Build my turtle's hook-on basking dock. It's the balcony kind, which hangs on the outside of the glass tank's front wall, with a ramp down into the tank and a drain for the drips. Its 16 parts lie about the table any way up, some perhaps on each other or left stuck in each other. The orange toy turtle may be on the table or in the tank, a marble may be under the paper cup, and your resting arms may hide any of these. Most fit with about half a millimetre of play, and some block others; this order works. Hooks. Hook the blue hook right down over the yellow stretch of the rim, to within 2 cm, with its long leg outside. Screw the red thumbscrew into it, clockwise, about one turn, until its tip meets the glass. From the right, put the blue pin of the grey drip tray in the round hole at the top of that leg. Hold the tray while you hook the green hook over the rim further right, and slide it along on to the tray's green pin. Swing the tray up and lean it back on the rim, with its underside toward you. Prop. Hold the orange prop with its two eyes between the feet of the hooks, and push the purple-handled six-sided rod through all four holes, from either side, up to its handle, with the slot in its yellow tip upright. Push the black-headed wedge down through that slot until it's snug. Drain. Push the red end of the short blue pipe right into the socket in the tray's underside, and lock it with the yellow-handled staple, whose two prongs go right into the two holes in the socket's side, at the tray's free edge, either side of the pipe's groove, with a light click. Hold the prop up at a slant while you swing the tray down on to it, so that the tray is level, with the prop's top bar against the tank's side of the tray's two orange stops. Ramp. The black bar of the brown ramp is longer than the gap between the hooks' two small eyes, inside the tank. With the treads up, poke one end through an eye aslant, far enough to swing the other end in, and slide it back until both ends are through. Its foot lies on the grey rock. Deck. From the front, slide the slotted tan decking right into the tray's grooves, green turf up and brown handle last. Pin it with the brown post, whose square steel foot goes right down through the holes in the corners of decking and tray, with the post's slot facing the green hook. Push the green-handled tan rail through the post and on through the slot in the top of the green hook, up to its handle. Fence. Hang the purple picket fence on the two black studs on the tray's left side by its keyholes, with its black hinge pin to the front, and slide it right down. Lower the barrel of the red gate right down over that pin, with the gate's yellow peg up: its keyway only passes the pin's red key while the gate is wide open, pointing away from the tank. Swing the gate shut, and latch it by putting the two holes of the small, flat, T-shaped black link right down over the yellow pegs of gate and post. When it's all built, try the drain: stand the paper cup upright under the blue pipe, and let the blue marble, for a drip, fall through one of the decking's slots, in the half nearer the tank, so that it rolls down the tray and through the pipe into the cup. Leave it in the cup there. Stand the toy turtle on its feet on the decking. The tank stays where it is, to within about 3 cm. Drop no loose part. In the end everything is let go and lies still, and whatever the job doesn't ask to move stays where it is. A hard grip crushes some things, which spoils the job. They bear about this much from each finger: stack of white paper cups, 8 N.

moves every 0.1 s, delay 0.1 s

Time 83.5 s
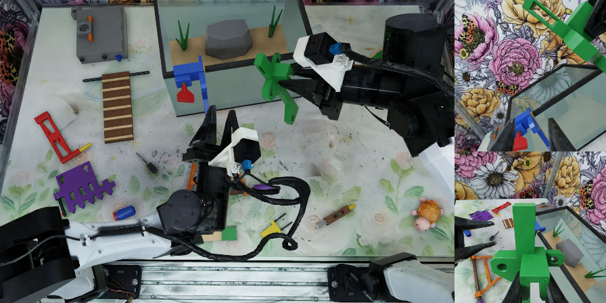C571 R516628324413534536529477593023 L494642313513481597589545497036

R484473499514490507490 L513484496502509480500
R492482499510494505490 L514485496502509479500
R494486500508496504490 L517482495502511476500
R495487500507497504490 L518481494502511475500
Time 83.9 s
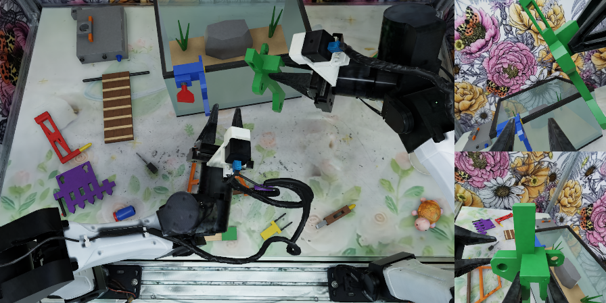C571 R513624323410529532525472593023 L496638312515478596596526490036

R495488501507497503490 L518482494502512475500
R496491500505498502490 L518483494502512475500
R497494500504499502490 L514487496502509482500
R498496501 L514488496502509483500
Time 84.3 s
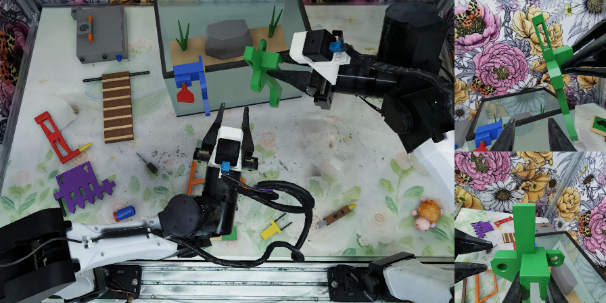C571 R512621323409525532523468592023 L500634311518474595598503482036

R499498501 L513488496502509484500
L514488496502509484500
R501503500 L512490497501507489500
R501504499 L512491497501507490500
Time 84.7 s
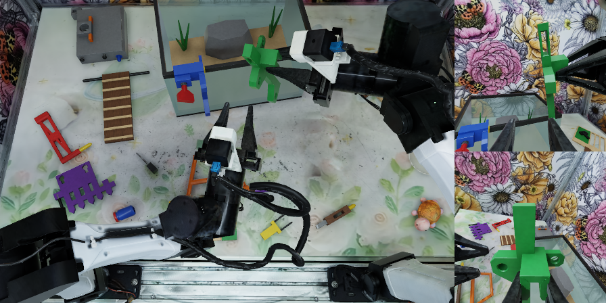C571 R512620324408523532523466591023 L501632310519471594596488477036

R501504499 L513491497501507490500
R501504499 L514490496502508488500
R501503500 L514490496502508489500
R501502500 L512493497502506493500
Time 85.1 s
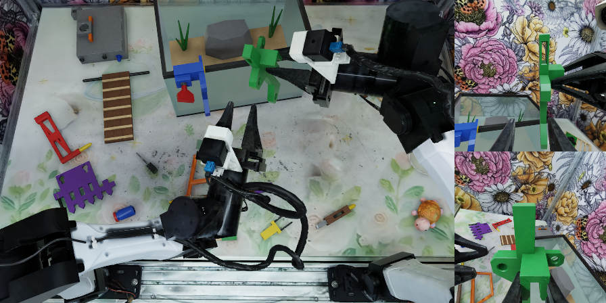C571 R512621324408524532523466591023 L503630309520470593593477472036

L510494498502504496500
L509495499502503499500
L509497499502503500500
L509497499502503501500
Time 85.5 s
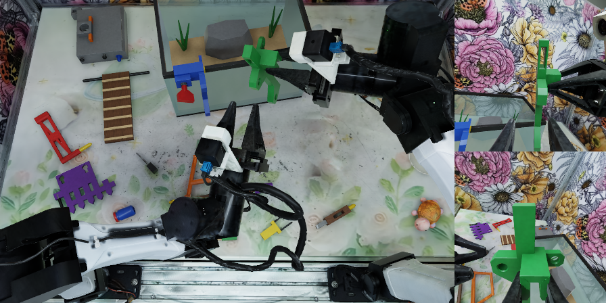C571 R512621324408524532523466591023 L503629309520469593592473471036

L509497499502503501500
L507498499
L505499499
L503500499
